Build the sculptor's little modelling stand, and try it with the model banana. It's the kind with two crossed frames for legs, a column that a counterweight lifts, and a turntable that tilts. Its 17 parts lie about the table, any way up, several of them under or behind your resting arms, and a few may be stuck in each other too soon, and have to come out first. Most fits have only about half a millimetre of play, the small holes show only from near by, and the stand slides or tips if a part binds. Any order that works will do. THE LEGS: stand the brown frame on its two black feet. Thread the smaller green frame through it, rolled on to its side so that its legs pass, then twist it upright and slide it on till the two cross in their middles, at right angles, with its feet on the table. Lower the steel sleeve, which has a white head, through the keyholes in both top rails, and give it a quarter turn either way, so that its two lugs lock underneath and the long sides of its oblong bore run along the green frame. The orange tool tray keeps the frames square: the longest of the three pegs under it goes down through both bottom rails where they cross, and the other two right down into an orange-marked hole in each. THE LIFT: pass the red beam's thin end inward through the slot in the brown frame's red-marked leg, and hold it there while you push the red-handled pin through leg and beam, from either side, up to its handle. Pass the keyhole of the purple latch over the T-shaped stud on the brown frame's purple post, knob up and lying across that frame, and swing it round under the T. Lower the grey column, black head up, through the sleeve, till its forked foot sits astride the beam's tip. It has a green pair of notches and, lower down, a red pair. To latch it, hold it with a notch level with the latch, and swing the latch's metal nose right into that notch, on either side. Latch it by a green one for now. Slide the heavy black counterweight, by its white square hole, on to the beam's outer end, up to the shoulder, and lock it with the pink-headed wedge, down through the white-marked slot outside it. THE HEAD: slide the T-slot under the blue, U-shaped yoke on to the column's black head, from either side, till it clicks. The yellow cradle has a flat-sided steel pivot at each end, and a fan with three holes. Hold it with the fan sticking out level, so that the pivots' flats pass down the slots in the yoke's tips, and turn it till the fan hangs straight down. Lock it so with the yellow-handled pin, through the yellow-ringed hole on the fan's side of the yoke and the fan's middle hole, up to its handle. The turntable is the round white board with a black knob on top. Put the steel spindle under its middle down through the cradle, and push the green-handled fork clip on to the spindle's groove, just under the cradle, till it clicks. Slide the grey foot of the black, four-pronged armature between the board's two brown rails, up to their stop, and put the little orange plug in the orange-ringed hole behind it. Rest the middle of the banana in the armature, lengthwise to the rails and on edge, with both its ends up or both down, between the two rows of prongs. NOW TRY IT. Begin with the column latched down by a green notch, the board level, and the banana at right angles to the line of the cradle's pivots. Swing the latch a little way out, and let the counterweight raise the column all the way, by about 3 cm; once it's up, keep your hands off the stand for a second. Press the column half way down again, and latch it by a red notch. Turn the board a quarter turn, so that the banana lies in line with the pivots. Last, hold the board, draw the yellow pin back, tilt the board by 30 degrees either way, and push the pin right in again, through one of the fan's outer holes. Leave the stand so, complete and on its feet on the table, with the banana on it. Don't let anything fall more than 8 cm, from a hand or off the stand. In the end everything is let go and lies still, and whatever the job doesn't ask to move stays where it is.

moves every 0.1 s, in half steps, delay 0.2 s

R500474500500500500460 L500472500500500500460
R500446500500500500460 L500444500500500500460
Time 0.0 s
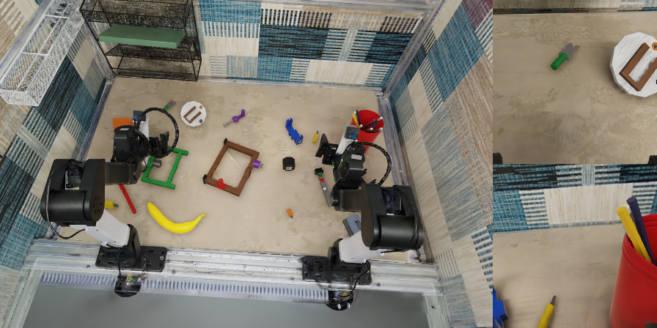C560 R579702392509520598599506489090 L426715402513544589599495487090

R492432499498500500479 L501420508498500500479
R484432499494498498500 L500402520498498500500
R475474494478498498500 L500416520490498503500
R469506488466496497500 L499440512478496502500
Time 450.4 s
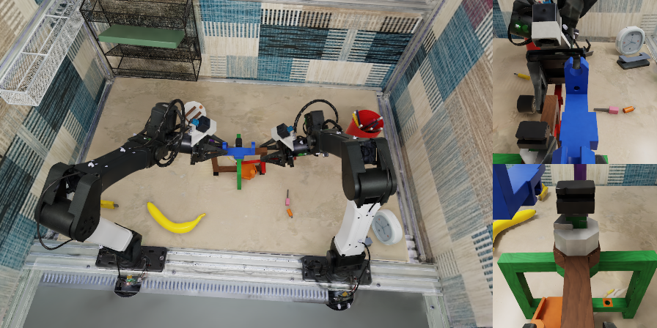C560 R516705376403523495496505600039 L491686368597525503503499400022

R479494508510502495500
R481496508508502495500
R478498506507502493500
R478496506509502493500
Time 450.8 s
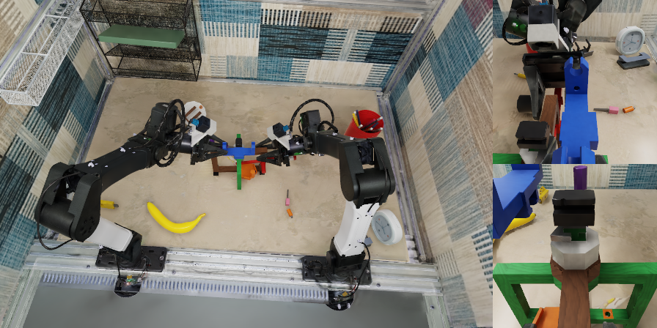C560 R513705376403523494495504600039 L491686368597525503503499400022

R485498507509504493500
R489498507508504495500
R493494509510504495500
R493492509510502495500
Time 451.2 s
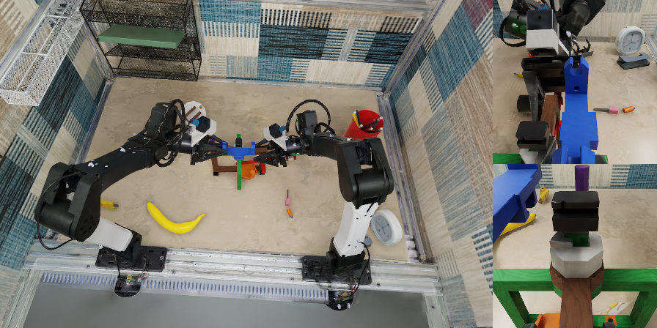C560 R511706376403523494495505600039 L491686368597525503503499400022

R494494506510502495500
R494494506510502495500
R494492506510502495500
R496492504508502497500
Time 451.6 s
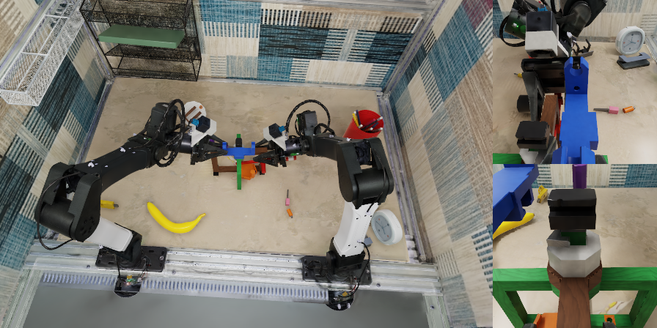C560 R510706376403523494495505600039 L491686368597525503503499400022

R498494504
hold
hold
hold
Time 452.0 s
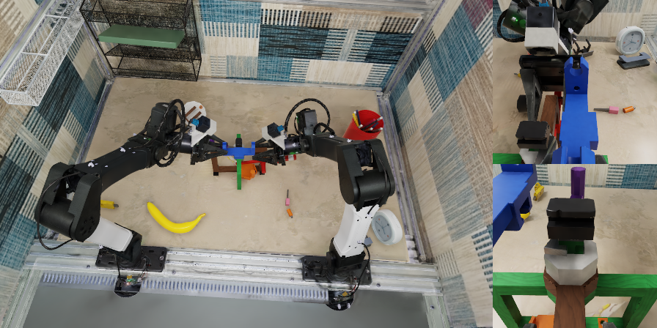C560 R510705377403525496496500600039 L491686368597525503503499400022

hold
R500502498498500500460
R500502498498500500460
R500502498498500500483
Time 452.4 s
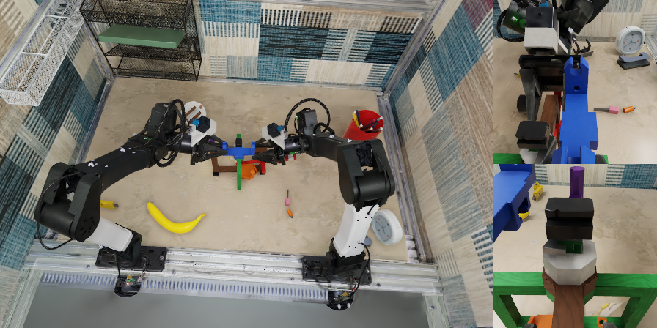C560 R510705377403525497496500600028 L491686368597525503503499400022

R500502500498500500483
R500502500498500500482
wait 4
L498498506
L499498512502500500490
L497496518
L497492518504498500490
L497484518506498500490
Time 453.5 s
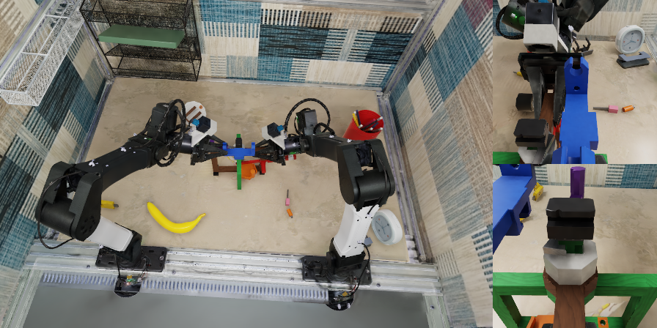C560 R510705377403525497497500600018 L491687368597525502503497400022

L499478514508500497490
L499478514508500497490
L499480512508500497490
L499482512506500498490
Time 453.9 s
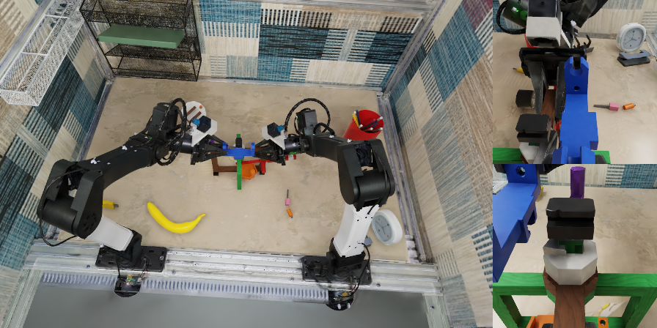C560 R510705377403525497497501600018 L490688369597526502503496400022

L499486510506500498490
L500492504
hold
hold
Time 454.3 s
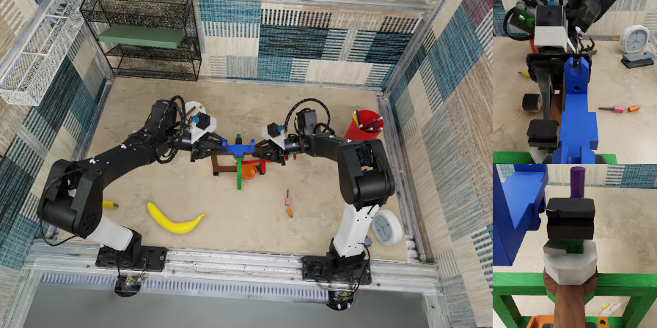C560 R510705377403525497497501600018 L490686370597525504504499400022

hold
L502498500
L504496498502502502490
L504496498
L504496498
hold
L502502496
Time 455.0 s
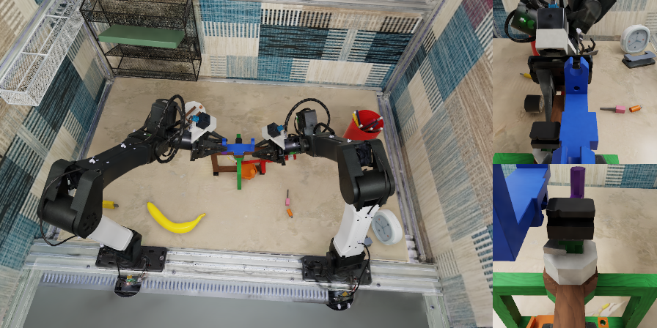C560 R510705377403525497497501600018 L490685371597525504504501400022

hold
hold
hold
hold
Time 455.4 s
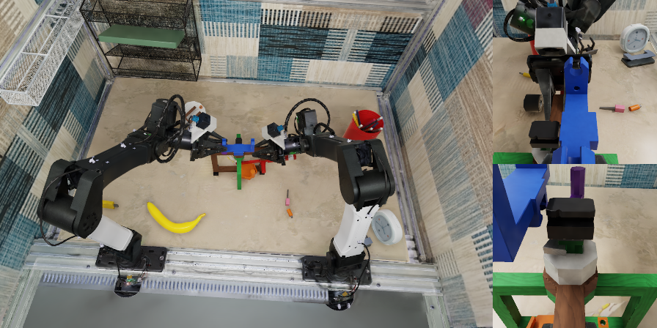C560 R510705377403525497497501600018 L490685370597526503503500400022

L502500502498502500490
hold
hold
L500504498
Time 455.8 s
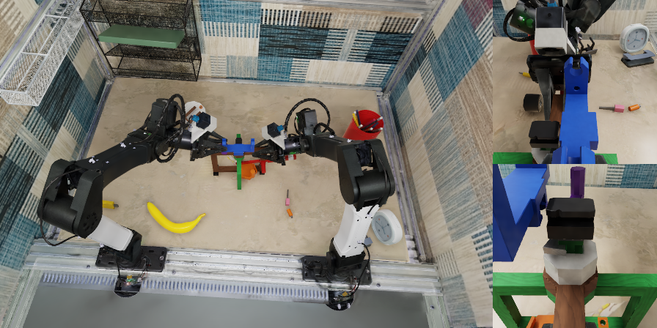C560 R510705377403525497497501600018 L490685371596526503503500400022

L500504496
hold
hold
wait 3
L500502502
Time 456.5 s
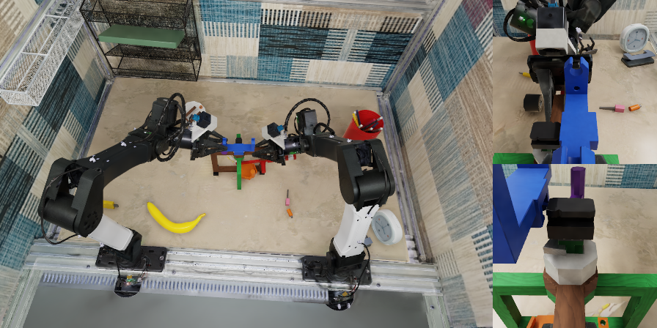C560 R510705377403525496496501600018 L490685371596526503503500400022

L500502506
L499502512
L499498518
L499492516
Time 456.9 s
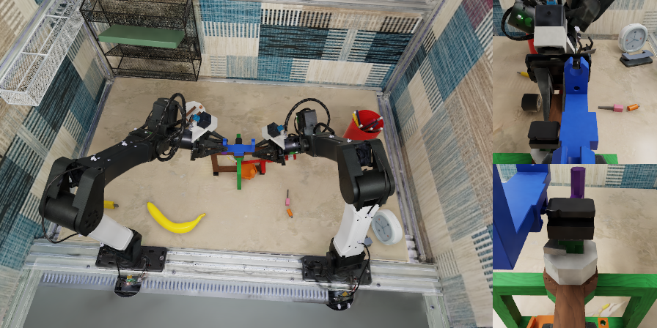C560 R510705377403525496496501600018 L491686371596526502502498400022

L497490512
L497490510
L497490510
L497490510
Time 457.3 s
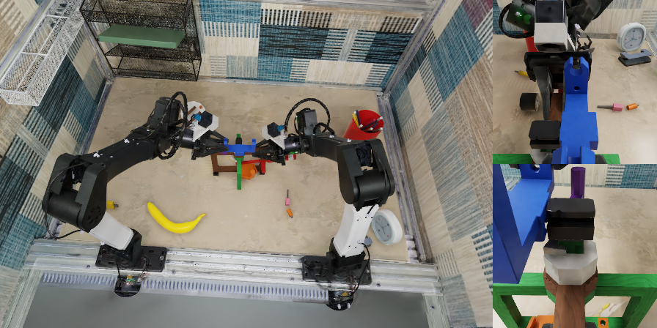C560 R510705377403525496496501600018 L491687372596526500501497400022

L497490510
L497490510
L497494508
L497496508
L498496506
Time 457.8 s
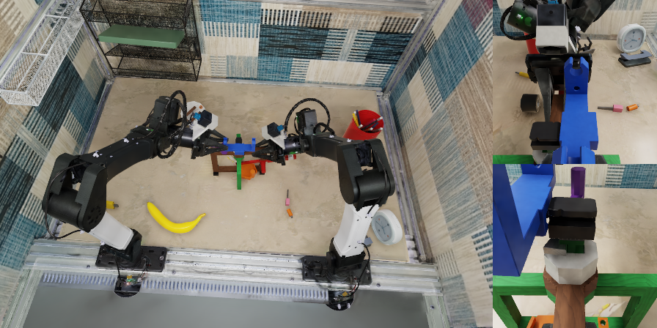C560 R510705377403525496496501600018 L491686372597526500501498400022

L498496506
L498498506
L498498506
L498498506
L498498506
L498498506
L498498506
L498498506
L498498506
L498498504
L498498504
L500498504
L500498504
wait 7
L500496496500500498490
L497496490
L497496490
L497496490
L497496490
L497496490
L499500488
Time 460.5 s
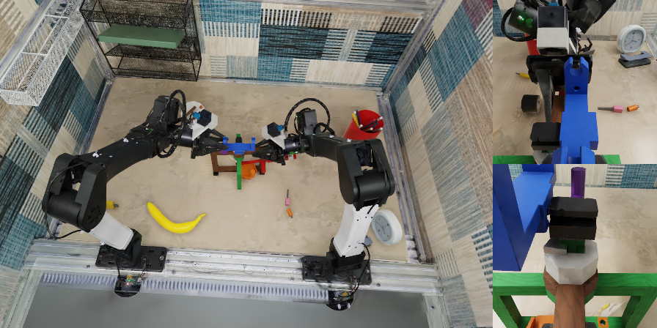C560 R510705377403525496497501600018 L491686372597526501501498400022

L502502478492506499490
L502502480492506499490
L502502480492506499490
L503502482492506499490
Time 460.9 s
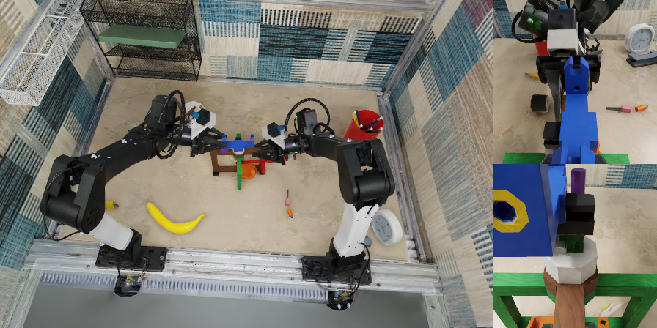C560 R510705377403525496496501600018 L490685374597526504504501400022

L505502484492506499490
L505502486492506499490
L503502486494506498490
L503502488494504498490
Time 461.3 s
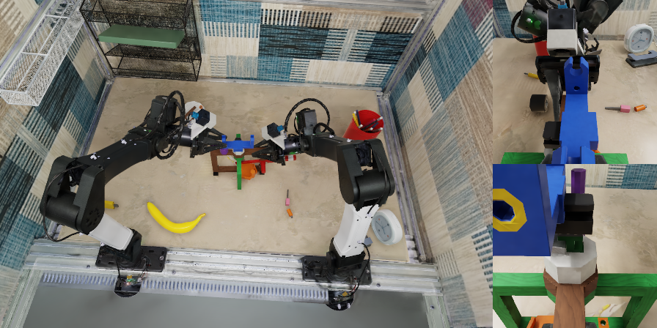C560 R510705377403525496496500600018 L490685373597526504504501400022

L501502490494504498490
L501502490
L501502492
L501502492
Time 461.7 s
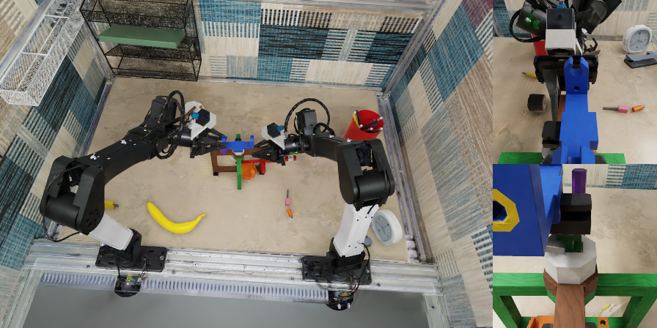C560 R510705377403525496496500600018 L490685373597526503504499400022

L501502492
L502502494
L502502494
L500502494
L500502506
L499506512504494504490
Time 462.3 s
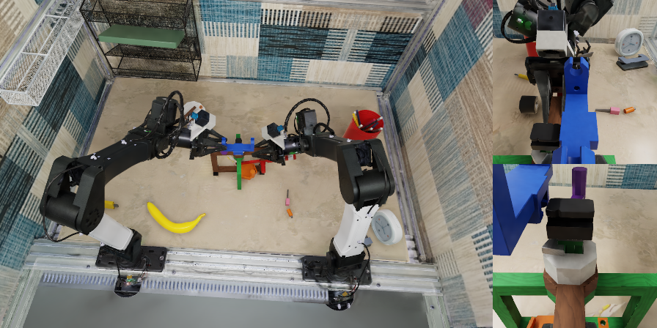C560 R510705377403525496496500600018 L490685371597524499500496400022

L499508514504494506490
L499508514504494506490
L499506510504498504490
L498502502504502502490
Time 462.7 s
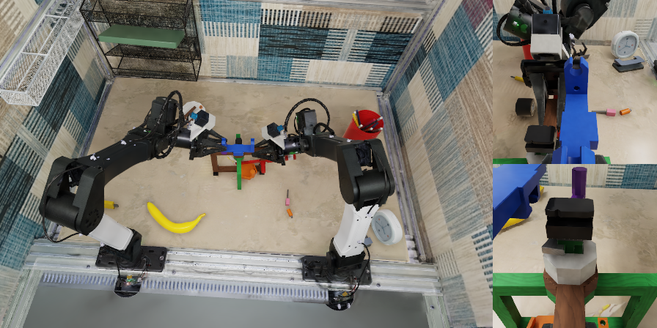C560 R510705377403525496496501600018 L490684370597523499500495400022

L498502502506504502490
L498502506506504502490
L500500506506502502490
L503498508
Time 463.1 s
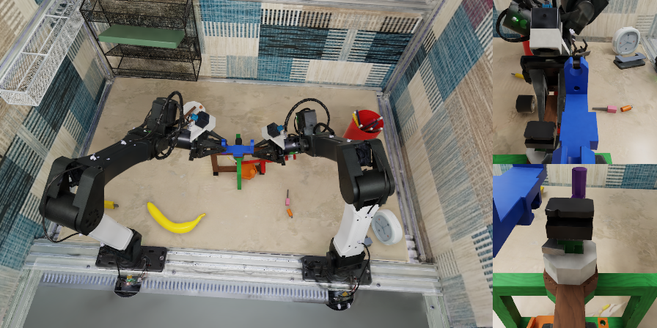C560 R510705377403525496496501600018 L490685370597525499500496400022

L503496508
L501496510
L501496510
L503496510
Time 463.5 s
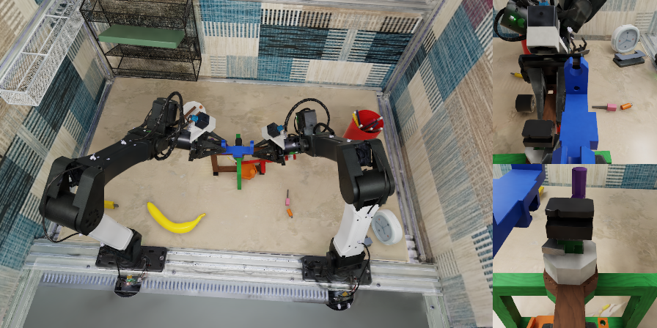C560 R510705377403525496496501600018 L490686369597525498499497400022

L503498508
L502502506
L500504504
L500504502
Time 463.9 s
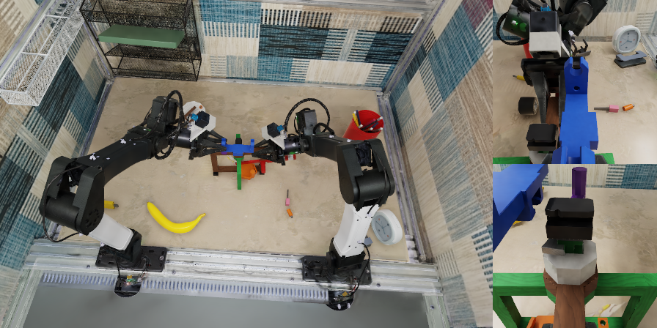C560 R510705377403525496496501600018 L490685370597525498499499400022

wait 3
L500500502
L500502502
hold
hold
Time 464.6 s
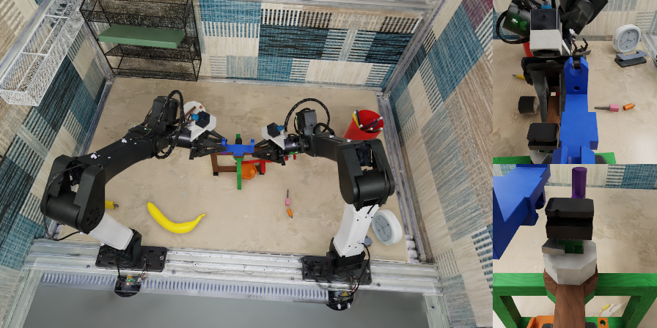C560 R510705377403525496496501600018 L490685371597525498499499400022

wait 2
L500500502
hold
L500502504
L500500504
L500500506
L500498506
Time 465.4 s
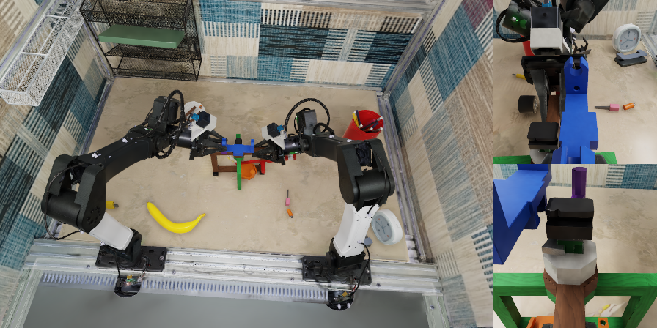C560 R510705377403525496496501600018 L490686371597526498498498400022

L500498506
L500498506
L498498506
L498498506
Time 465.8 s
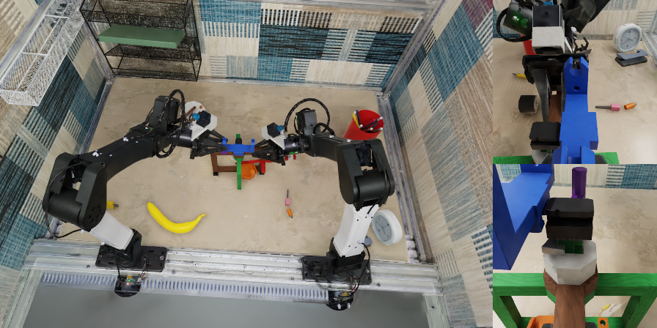C560 R510705377403525496496501600018 L490686371597526498498498400022

L498498504
L496498504
L496496504
L496494504
L496494504
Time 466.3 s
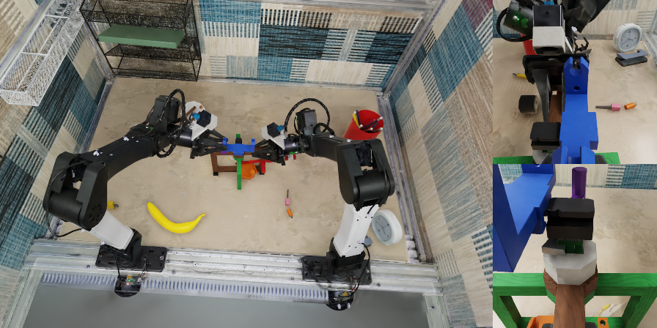C560 R510705377403525496496501600018 L490686372597526498498498400022

L498492504
L500494504
L500496502
L500496502
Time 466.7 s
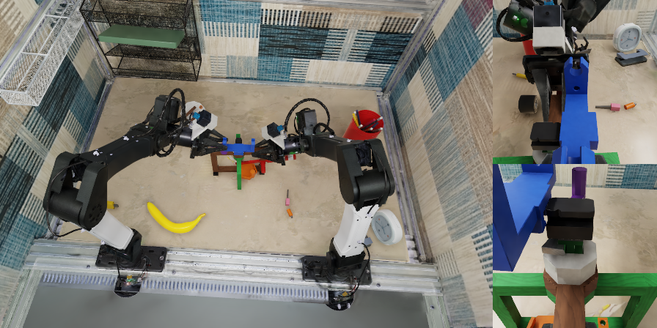C560 R510705377403525496496501600018 L490686372597526498498498400022

L500498502
L500498504
L498498504
L499498508
L497496512
L497496512
L497496510
L497496508
L497496508
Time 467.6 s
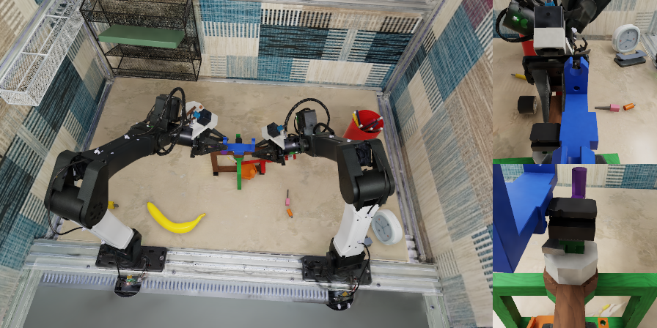C560 R510705377403525496496501600018 L491686372597526497497497400022

L497496508
L497496508
L497498508
L497496508
L497496508
L499498508
L498498506
hold
L504504494
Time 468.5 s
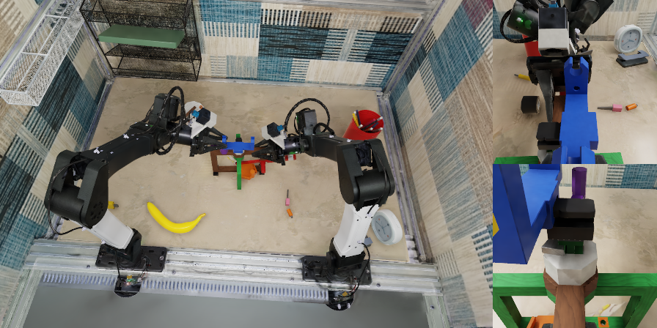C560 R510705377403525496496501600018 L490685373597525498499499400022

L504504494
L502502504
L501500512
L501500514
L499500512
L499500510
